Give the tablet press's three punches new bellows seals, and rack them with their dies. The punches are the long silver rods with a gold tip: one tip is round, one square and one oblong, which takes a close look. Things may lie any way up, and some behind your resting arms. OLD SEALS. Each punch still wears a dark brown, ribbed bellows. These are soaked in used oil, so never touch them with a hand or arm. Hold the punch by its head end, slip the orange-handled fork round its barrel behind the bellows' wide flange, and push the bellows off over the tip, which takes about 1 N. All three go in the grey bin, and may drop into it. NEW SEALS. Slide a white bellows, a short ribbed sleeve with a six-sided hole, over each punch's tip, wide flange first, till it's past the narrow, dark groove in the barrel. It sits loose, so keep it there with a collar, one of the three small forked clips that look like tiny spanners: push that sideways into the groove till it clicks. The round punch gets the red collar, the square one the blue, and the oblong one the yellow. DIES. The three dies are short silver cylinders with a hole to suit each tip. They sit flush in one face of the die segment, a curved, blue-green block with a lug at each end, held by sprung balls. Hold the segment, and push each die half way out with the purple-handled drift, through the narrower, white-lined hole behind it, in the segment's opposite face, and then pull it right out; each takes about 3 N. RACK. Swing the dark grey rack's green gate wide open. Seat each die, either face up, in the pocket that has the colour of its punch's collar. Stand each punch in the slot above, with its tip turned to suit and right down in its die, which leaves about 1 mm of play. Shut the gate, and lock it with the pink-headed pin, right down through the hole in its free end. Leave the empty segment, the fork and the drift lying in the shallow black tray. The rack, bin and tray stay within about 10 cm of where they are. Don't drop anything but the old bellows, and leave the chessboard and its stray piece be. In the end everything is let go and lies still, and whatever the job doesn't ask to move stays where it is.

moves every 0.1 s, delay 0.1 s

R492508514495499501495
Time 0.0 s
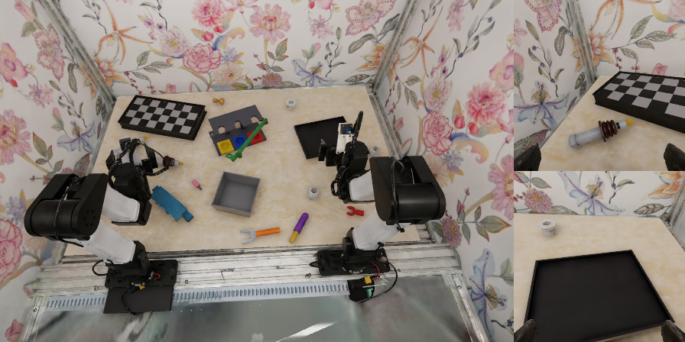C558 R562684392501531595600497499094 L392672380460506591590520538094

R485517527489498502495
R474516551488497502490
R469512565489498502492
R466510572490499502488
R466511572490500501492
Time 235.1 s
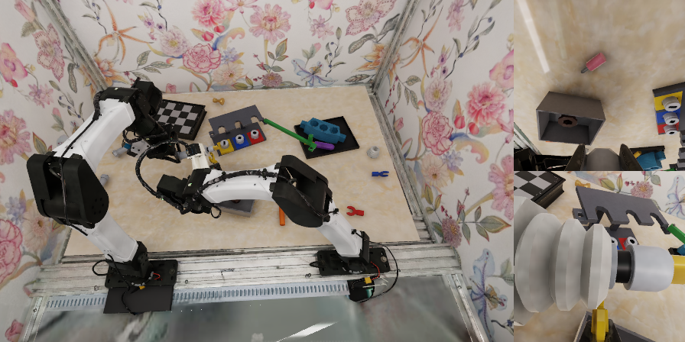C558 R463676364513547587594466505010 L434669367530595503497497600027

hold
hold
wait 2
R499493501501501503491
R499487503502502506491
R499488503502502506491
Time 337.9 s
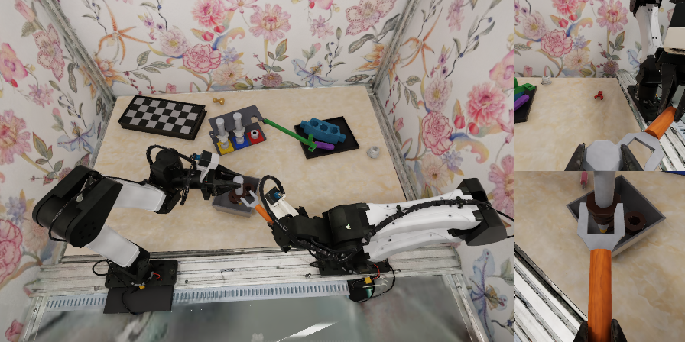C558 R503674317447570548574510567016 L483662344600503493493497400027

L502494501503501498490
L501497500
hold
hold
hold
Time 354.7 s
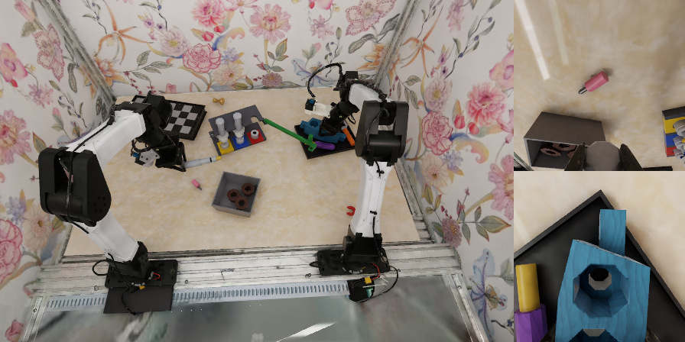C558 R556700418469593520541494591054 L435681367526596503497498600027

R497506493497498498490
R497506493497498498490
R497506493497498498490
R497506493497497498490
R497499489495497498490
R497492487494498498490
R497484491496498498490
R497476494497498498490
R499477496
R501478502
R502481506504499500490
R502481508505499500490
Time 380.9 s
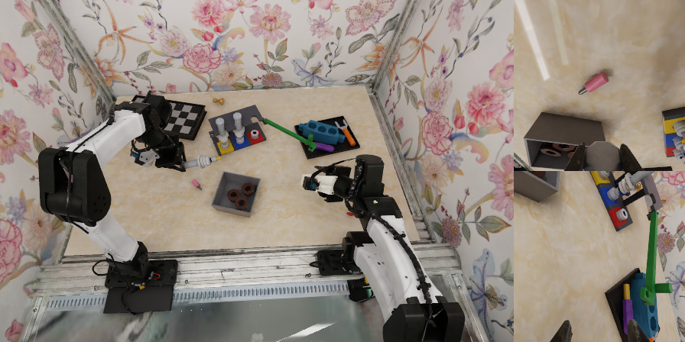C558 R541679355452557567520432571043 L435681367526597503497498600027

R572529458467511474495
R567522450462508479495
R569514455463509488495
R569508462467510495500
R546508470482507494500
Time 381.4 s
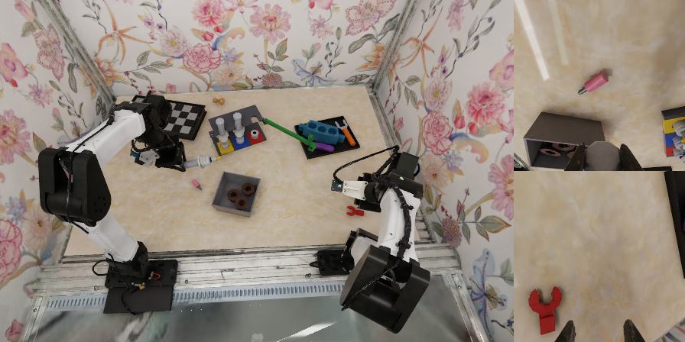C558 R570689346486587547522456587037 L435681367526597503497498600027

R521511474496502489500
R496511477506497487500
R490511482508497488500
R494506489505498493500
R498502494502499496500
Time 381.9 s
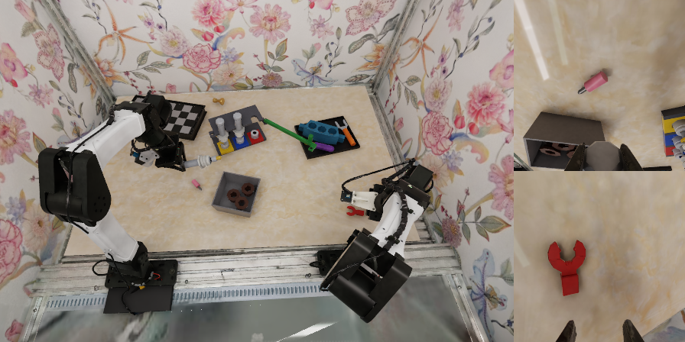C558 R580695338499591541524460589036 L435681367526597503497498600027

R500500496
R499500496
R499500495
R498500495
R498500495
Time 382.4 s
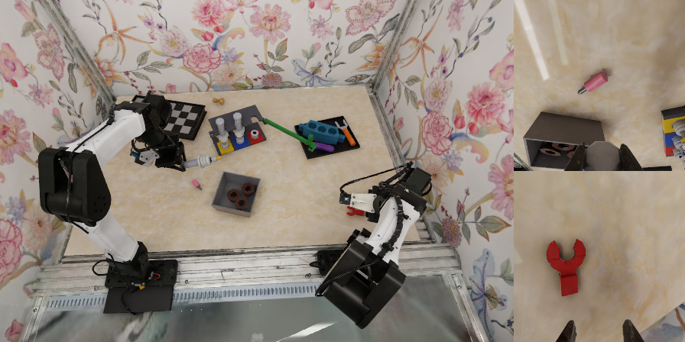C558 R580695338502590544521457588036 L435681367526597503497498600027

R498501495
R498501496
R498501497
hold
hold
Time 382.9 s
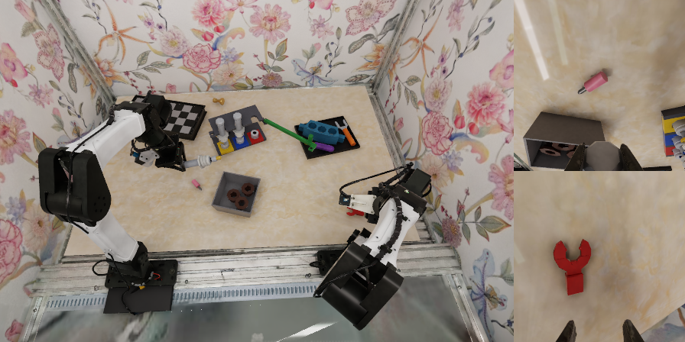C558 R580695337501590543522458588036 L435681367526597503497498600027

hold
hold
R499503500496500504500
R497505499492500508500
R496507499489499511500
R498503502489499511500
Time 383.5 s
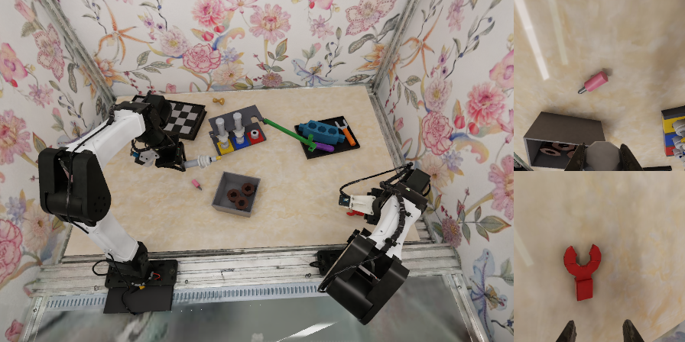C558 R579698336496593537524465591036 L435681367526596503497498600027

R500500504490499510500
R499501504489499510500
R497502503488499511500
R495503501487499511500
R496503502488499511500
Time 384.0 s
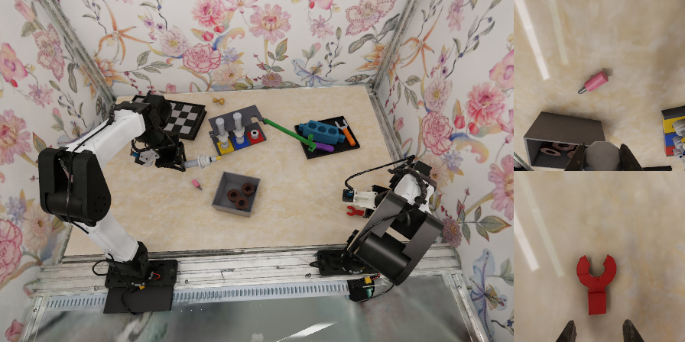C558 R578701336481596519526486595036 L435681367526596503497498600027

R497504503488499510500
R498502502492499507500
R498499502496500504500
R498497500
R498496501
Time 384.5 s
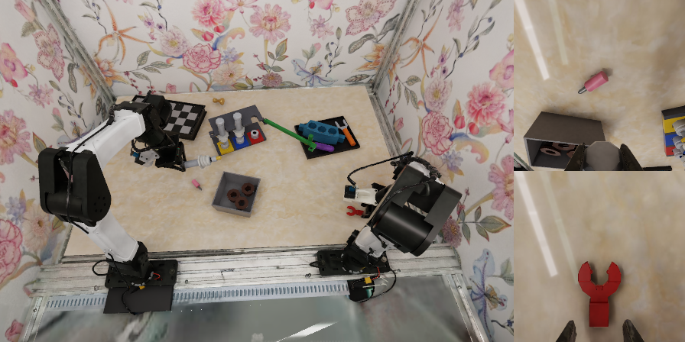C558 R577704336472596508526499597036 L435681367526596503497498600027

R498496501
R498496501
R498497501
R499498501
hold
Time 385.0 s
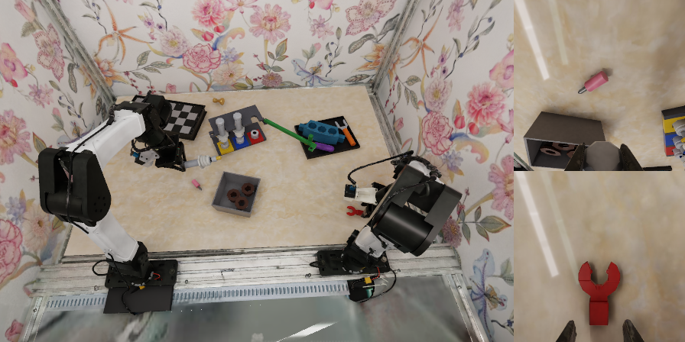C558 R577703336472596508526500597036 L435681367526596503497498600027

hold
hold
hold
hold
hold
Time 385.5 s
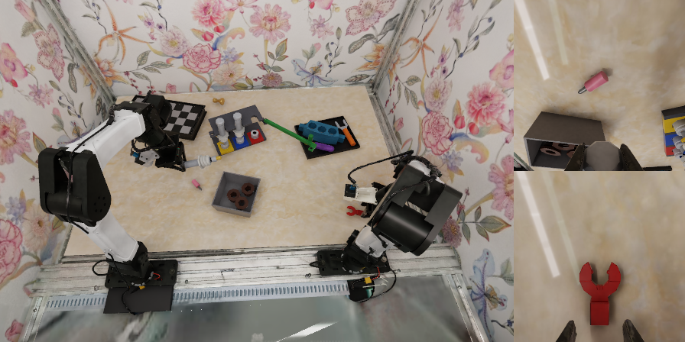C558 R577703336471595507526501597036 L435681367526596503497498600027

hold
R501503502
R502507504502500499500
R502510505
R502512505503500498500
R498514500501500500500
R495515497499500501500
R496511497
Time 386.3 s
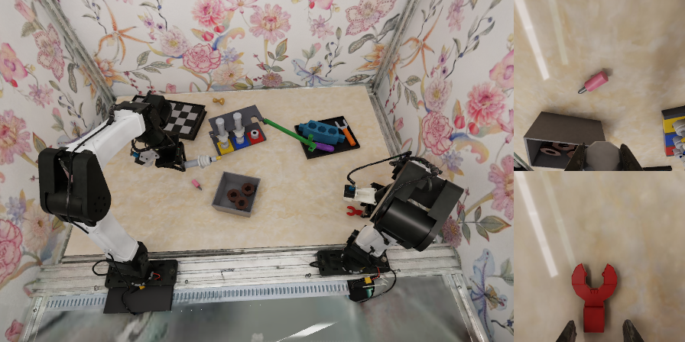C558 R578705337472596508526500597036 L435681367526596503497498600027

R497508498
R499505499501500500464
R498505499501500500464
R498505498501500500486
R498505498500500500486
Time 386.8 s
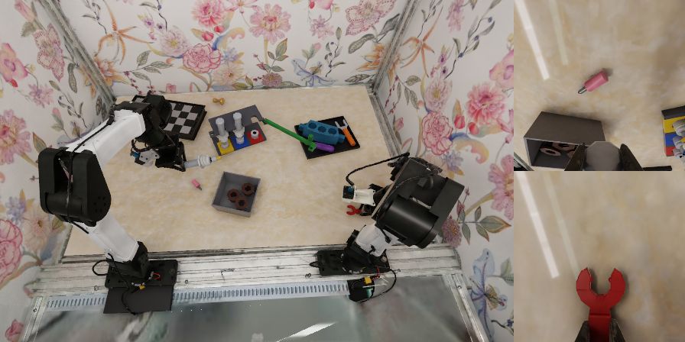C558 R577707337471595507526501597015 L435681367526596503497498600027

R498505498500500500486
R499504498
R499504498
R499504498
R499504498
R499504498
R499504498
R499504498
R499504498
R499504498
R499504498
R499504498
R499504498
R499504498
R499504498
R499504498
R499504498
R495491493498500502490
R490479488496500503490
R495469493498500502490
R502463501501500499490
R505471505
R502483501
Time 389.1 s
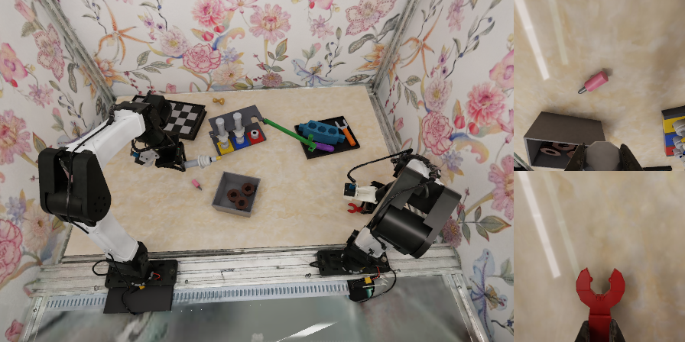C558 R576701336471595507526501597015 L435681367526596503497498600027

R498491496
R498493497
R500493498
R500494499
R501494500
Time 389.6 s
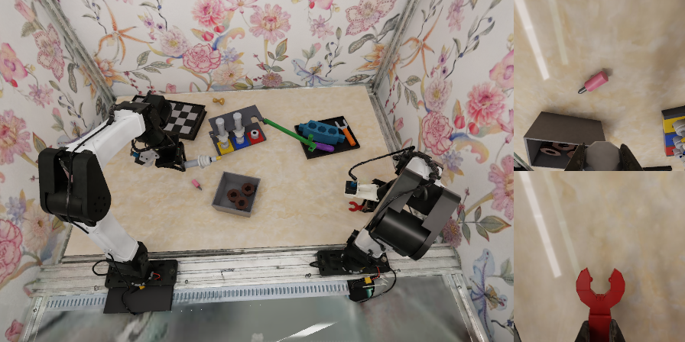C558 R576698336470595506526501597015 L435681367526596503497498600027

R502495501
R502497501
hold
hold
hold
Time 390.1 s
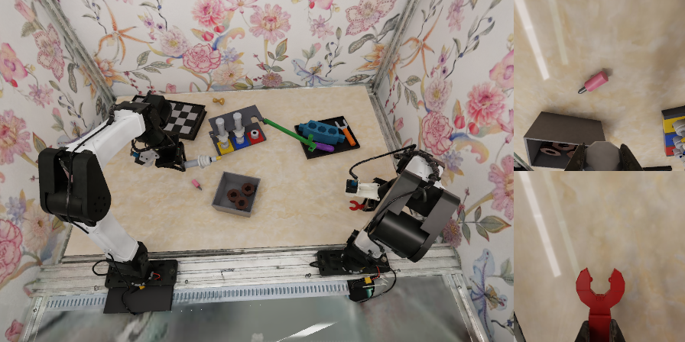C558 R576697336471595507526501597015 L435681367526596503497498600027

R489501502505500496490
R477501503509500493490
R464498513519507491490
R460496525526515493490
R459492539527526505490
R460489549525534517490
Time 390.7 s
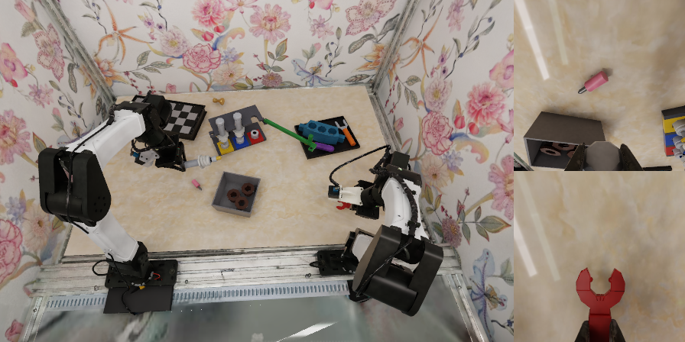C558 R564695338480594527524478595015 L435681367526596503497498600027

R456487553517539530490
R451484554512539537490
R443478552506538544490
R438474550502537548490
R431471543495535552490
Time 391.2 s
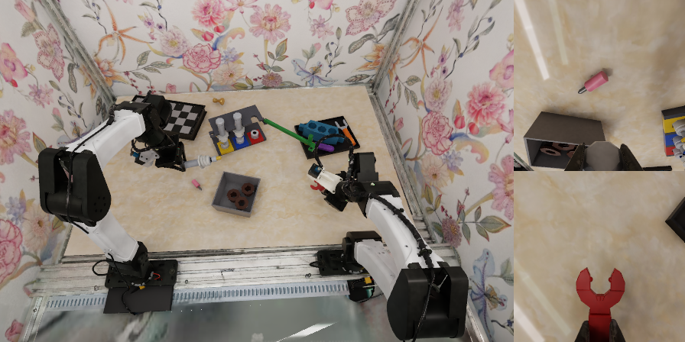C558 R544691351466581547562482576015 L435681367526596503497498600027

R426468538491533554490
R421463530486531556490
R418458525482528558490
R416450517477526559490
R414445511473523560490
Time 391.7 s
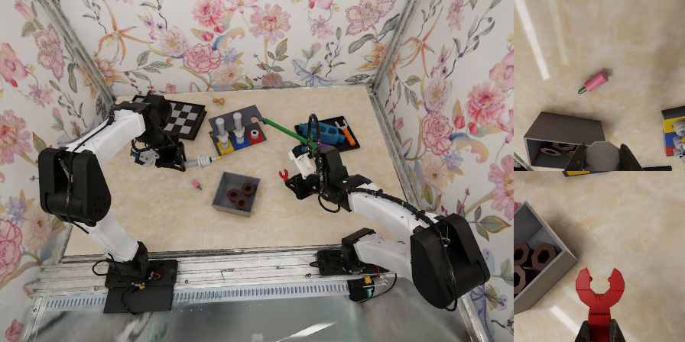C558 R519688355442569544579533552015 L435681367526596503497498600027

R413440502468519559490
R413437494464516559490
R418442484463510552490
R423448475463505545490
R423456483472500533490
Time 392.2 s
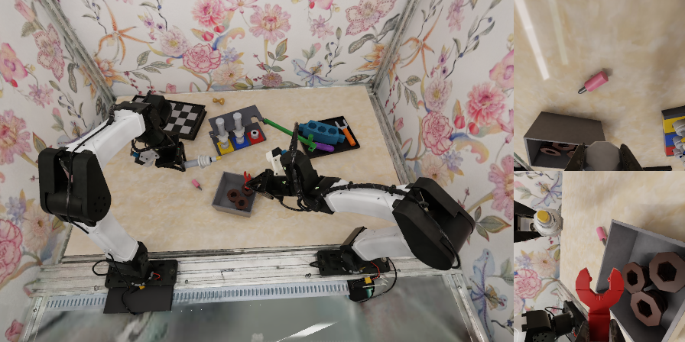C558 R485679346416546528548588501015 L435681367526596503497498600027

R422461492480497524490
R439468516491501518490
R459475532497505513490
R480482536501507510490
R490486536503508508490
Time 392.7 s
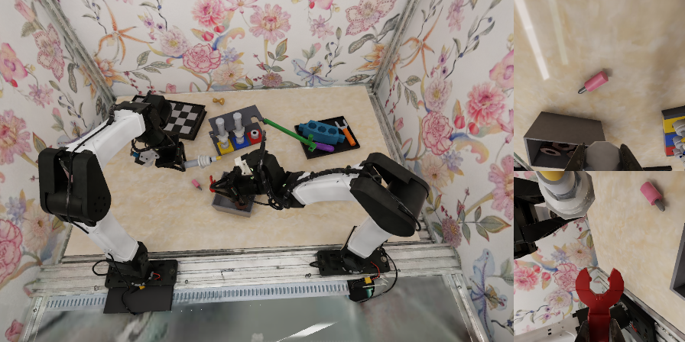C558 R462674344409538516534591477015 L435681367526596503497498600027

R494486525504506508490
R494484516505504508490
R494483511506502508490
R493482510506502508490
R494483510506502507490
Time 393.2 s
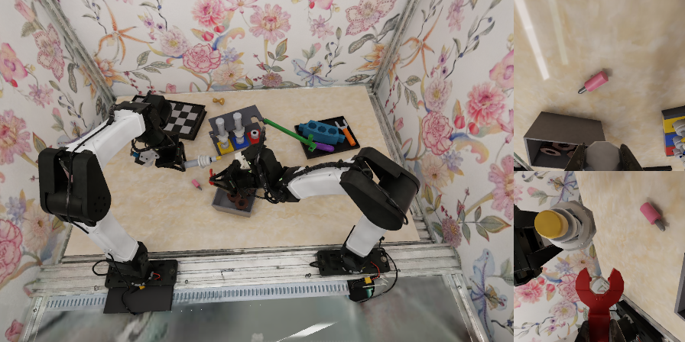C558 R461675349409538519533591474015 L435681367526596503497498600027

R494483510506502507490
R494484509506502507490
R495486508505502506490
R497488505504501504490
R498491504503501503490
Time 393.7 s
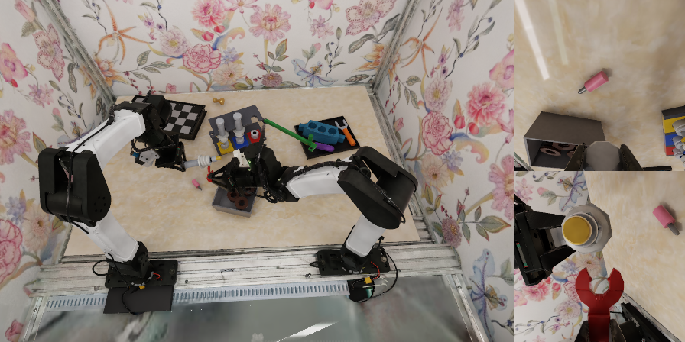C558 R460673351408534520529593476015 L435681367526596503497498600027

R499494503
R500498501
hold
hold
hold
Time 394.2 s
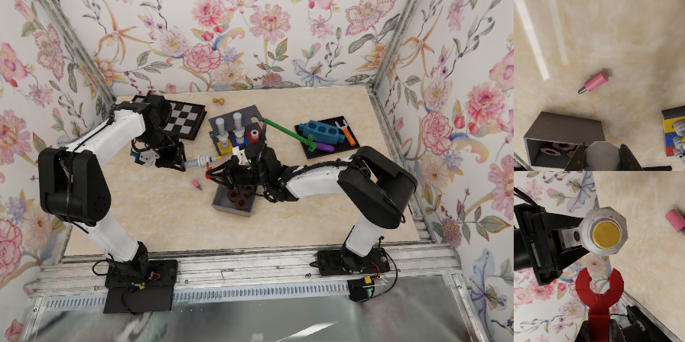C558 R459670352407530522526594478015 L435681367526596503497498600027

R501502499
R501502499
R501502499
hold
R501502499
R501502499
R501503504499501499490
R502505508
R502506512499502499490
R500506513499502499490
R498503508
R497499504
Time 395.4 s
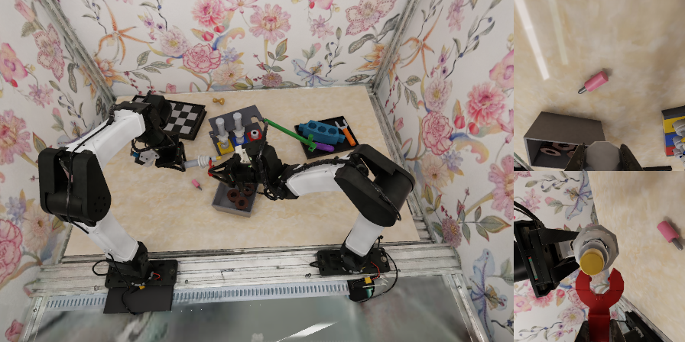C558 R460672355408532524526594476015 L435681367526596503497498600027

R497498502
R497498502
R497498502
R498499501
hold
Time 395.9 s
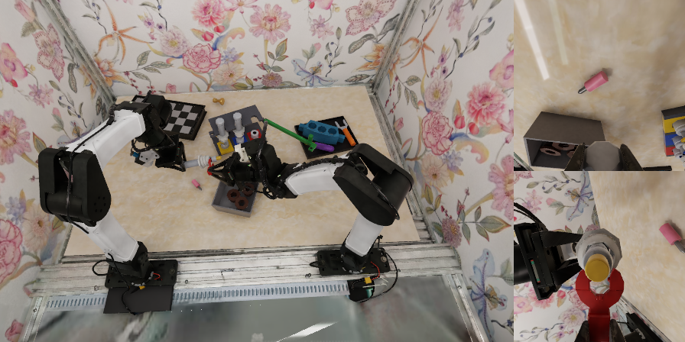C558 R460672356408531525526594477015 L435681367526596503497498600027

hold
hold
R500502503
R500502506500501500490
R500502508
R500501508500502500490
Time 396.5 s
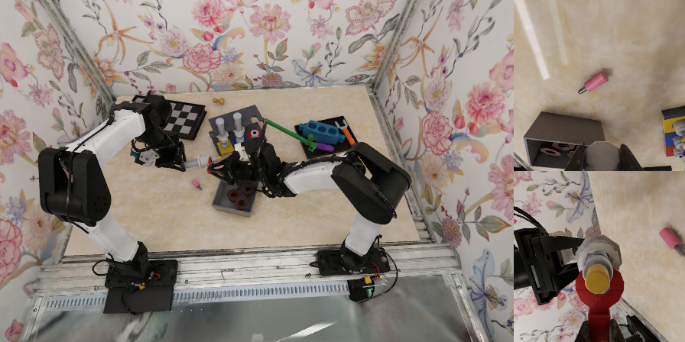C558 R460672357409532525526594476015 L435681367526596503497498600027

R500500506
R500501503
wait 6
R500501505
R500502510500502500490
R501503513
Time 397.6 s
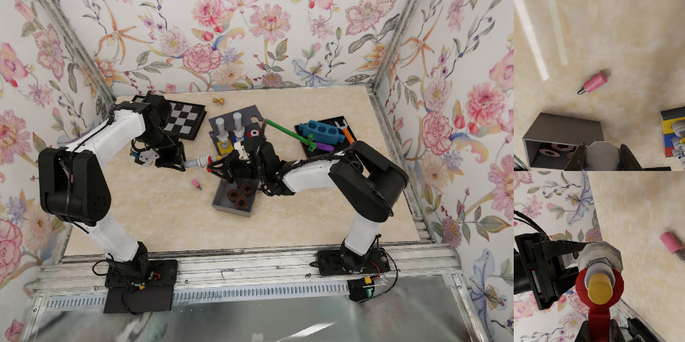C558 R459673359409532526526594476015 L435681367526597503496498600027

R501503514500503500490
R501502508
R502502506 L501500498
R503502505 L502500496
R503501504 L502500496
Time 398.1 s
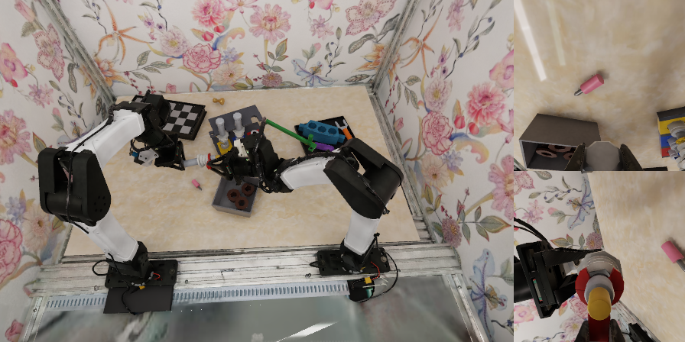C558 R459673362409531527525594476015 L434681368526597504495497600027

R503501504 L502500496
R502501504 L502500497
R502501504 L502500496
R502501504 L501500497
R502501504 L501500497
R502501504 L501500497
R502501504 L501500497
R502501503 L501500497
R502501503 L501500497
R502501503 L501500497
R502501503 L501500497
R502502503 L501500497
R502501503 L501500496
R502501503 L501500496
R501501502 L501500496
R501501502 L501500496
R501501502 L501500496
R501501502 L501500496
R501501502 L501500497
R501501502 L500500497
R501501502 L500500497
R501501502 L500500497
R500500497500500499490 L500500497
R499499493500499500490 L500500497
R499499493500499500516 L500500497
R499500493500499499516 L500500497
R499500493500499499513 L500500497
R496497488500496501500 L497500506503499501490
R496497488500496501500 L497500507503498501490
R496497488500496501500 L497500506503499501490
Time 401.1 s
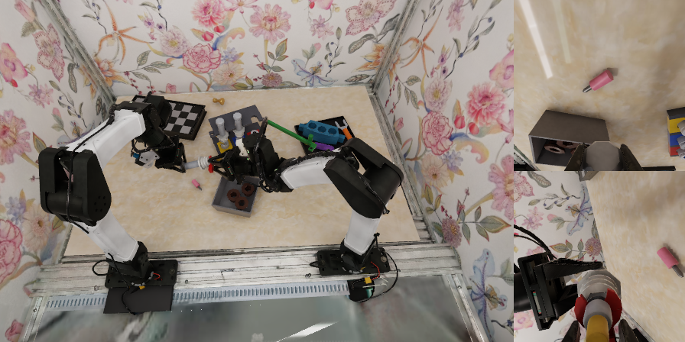C558 R460674364410533530525593475030 L435681366527596500497500600027

R496497488500496501500 L497500506503499501490
R496497489500496501500 L497500506503499501490
R503490479508495500500 L497500506503498501490
R510483471515495499500 L498500507503498500490
R531484480529500493500 L496500515508500502490
R545484493539504488500 L494499525513502503490
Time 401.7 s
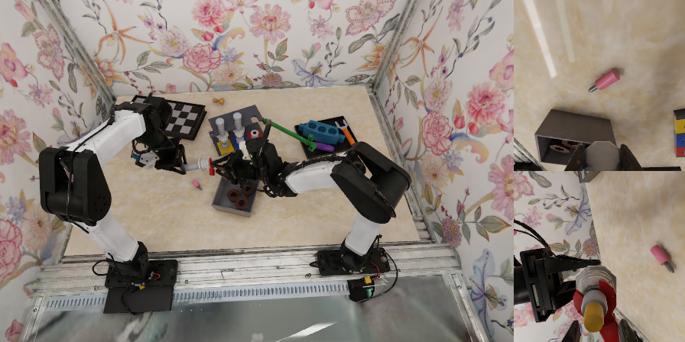C558 R462674361411533532527594478030 L435682364528596498499502600027

R560491509547510480500 L502491533525511506490
R568497520551514473500 L510482537535519508490
R573503526549516465500 L521469538547528511490
R573507528546517460500 L528459541554532512490
R570517526538515454500 L532451545559533513490
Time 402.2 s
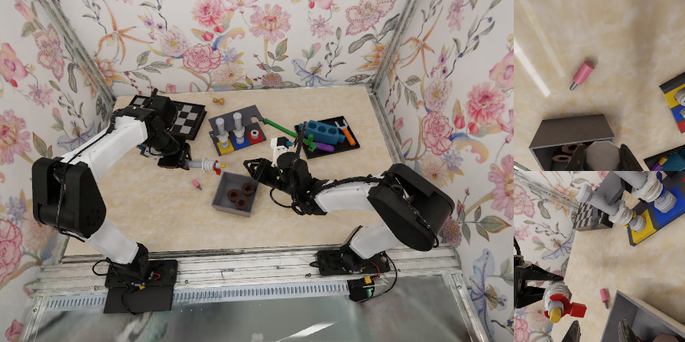C558 R491676365432532566556580519030 L440678367525595517524477594027

R568527525531515449500 L534445549562531514490
R563536522520513448500 L537439551565528516490
R560542521512511448500 L540431552567525516490
R548538517505508457500 L543421552569520517490
R536533513501504466500 L544412551570515516490
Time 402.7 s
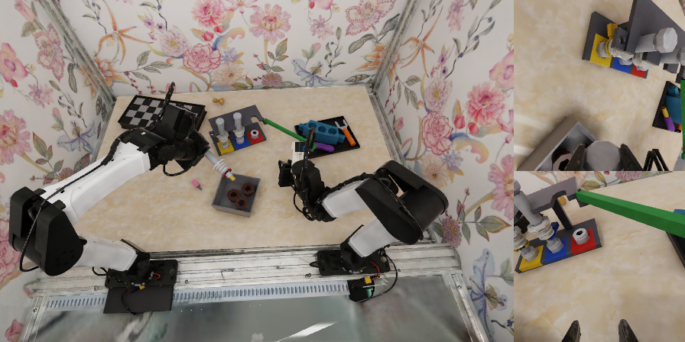C558 R519691376473541587595524518030 L456666373528576558570442542027

R516517507501500480500 L545406548570508515490
R503506504502497490500 L544401545569502513490
R494497502503495498500 L543411542563495513490
R491497501502495501500 L542426539557490513490
R491499500500495501500 L540460536547485516490
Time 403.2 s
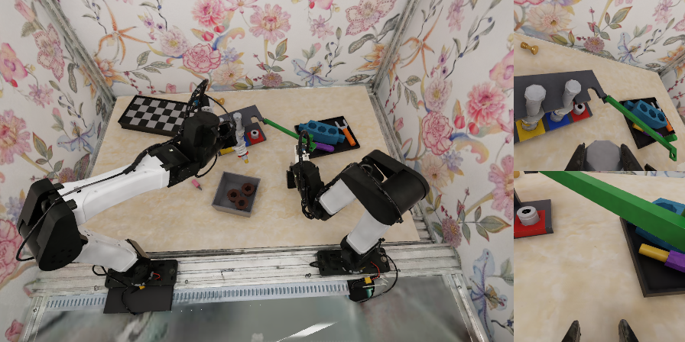C558 R528697378489544589599500512030 L477648383532536588590459484027

R491501499500495501500 L539483535541482517490
R491501499499495502500 L541507533534481515490
R492501499499495502500 L542523530528482513490
R493501499499496502500 L527516536523481505490
R495500499 L511504543520481498490
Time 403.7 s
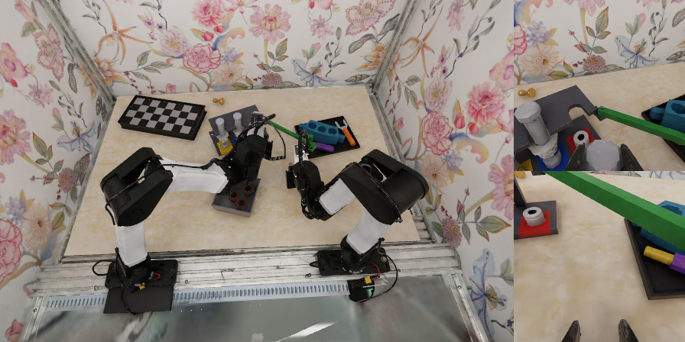C558 R527696378487544589599500514030 L497665391520520596598502479027

R498500500 L493482545518481489490
L481470546517482485490
L480466533514485484490
L485470520512488485490
L491475510510491486490
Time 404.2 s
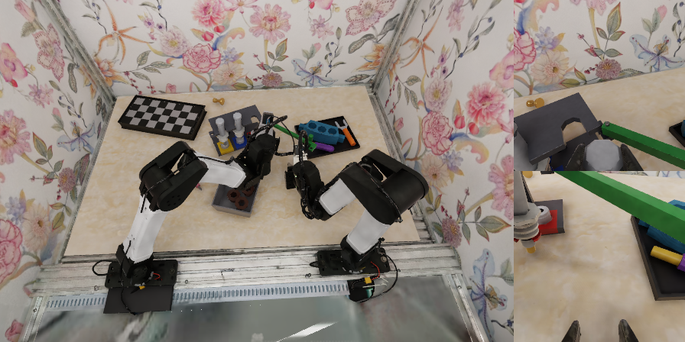C558 R526697378484545588598501517030 L499674404507512599599514491027

L494477507510492486490
L495478507510493486490
L495478507510493486490
L495479506509494487490
L496481504507496489490
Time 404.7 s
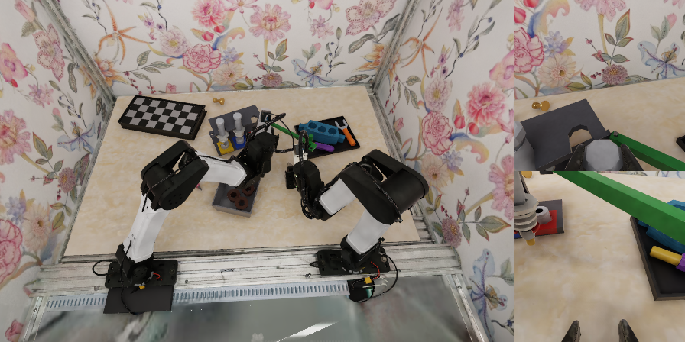C558 R526697378484545588599501517030 L498672406504510599599512495027

L498483502506498491490
L500486501505499492490
L501491501504500494490
L501495500502501496490
hold
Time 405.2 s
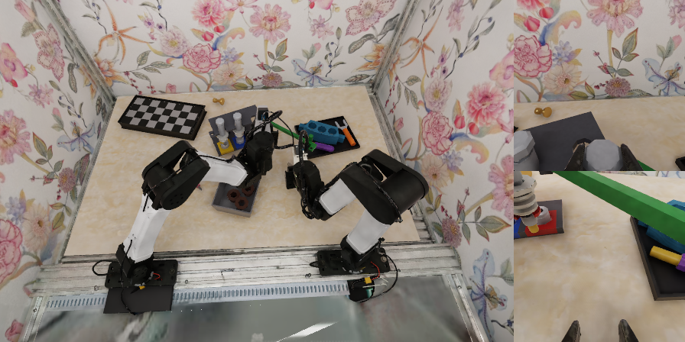C558 R526697378484545588599501517030 L497668406500503600600504500027

hold
L501502499
L501502500
L500502500
L501502499
L501502499
L500502500
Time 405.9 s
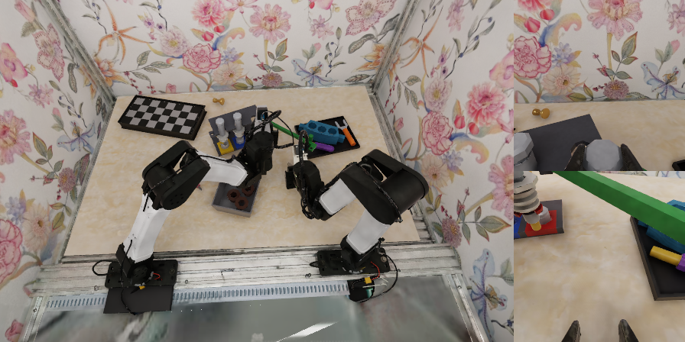C558 R526697378484545588599501517030 L497667406501502600600502499027

L499502500
L499502500
L499502500
L499502500
hold
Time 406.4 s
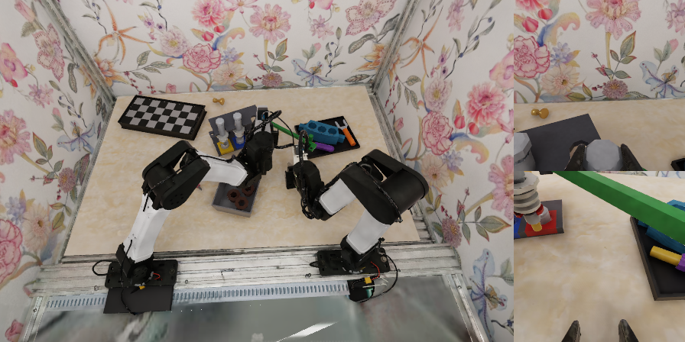C558 R526697378484545588599501517030 L498667406501502600600502499027

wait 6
L497498503501499500490
L495497507501498499490
L492496510501497498490
L491495512502497497490
L494495510502498498490
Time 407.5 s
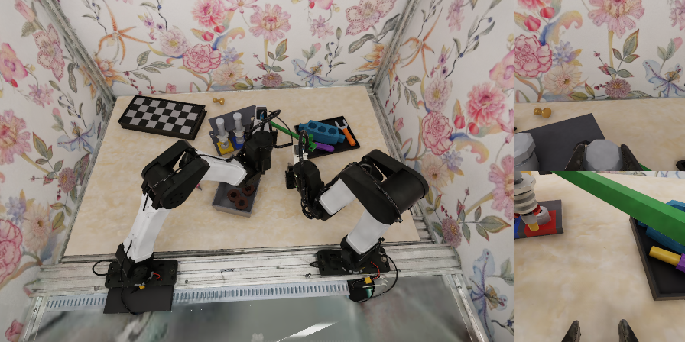C558 R526697378485544588599501517030 L496668407500503600600503499027

L498495506502499498490
L502495503
L504495502
L504495502
L504495502
L504495502
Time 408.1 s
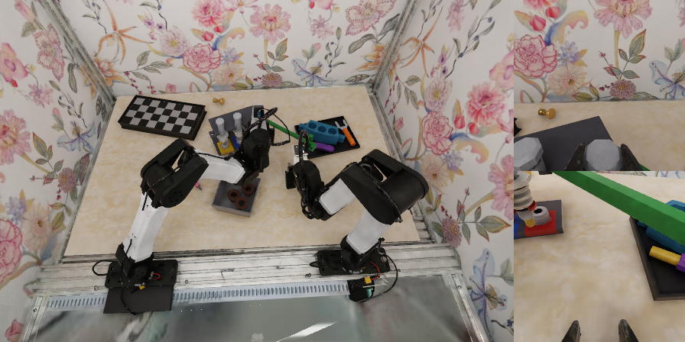C558 R526697378485544588599501517030 L494668409498502600600503502027

L503496502
L502498501
hold
hold
hold
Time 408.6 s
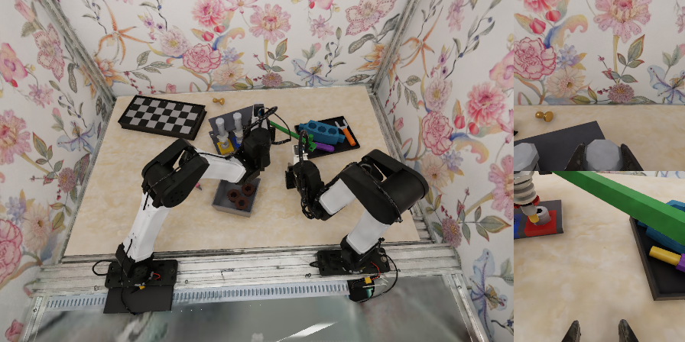C558 R526697378485544588599501517030 L495667410499501600600501501027

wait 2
L499502501
L498504502
L495504508500498500490
L492503514500497500490
L489501518501495499490
L486499520501495499490
L488500517501496499490
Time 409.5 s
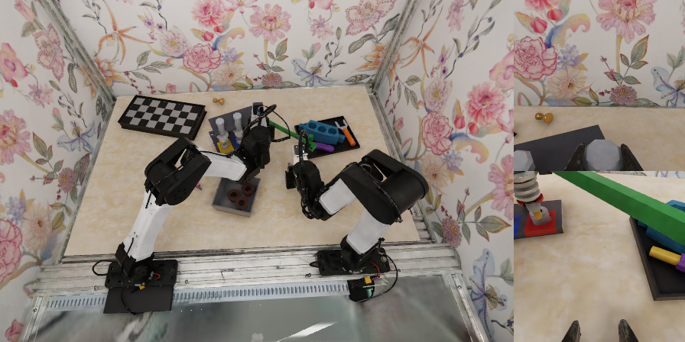C558 R526697378485544588599501517030 L494668413496500600600500504027

L490499515501497499490
L494500509
L497500505
L498500502
hold
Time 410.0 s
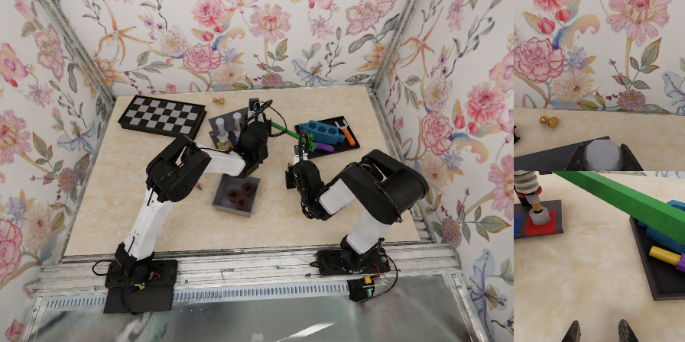C558 R526697378485544588599501517030 L491667417493499600600499507027

L498500501
L498500501
L498500501
L498500501
L498500501
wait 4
L500502500
L501503500
L501505500
L501507501
L502510501499500501490
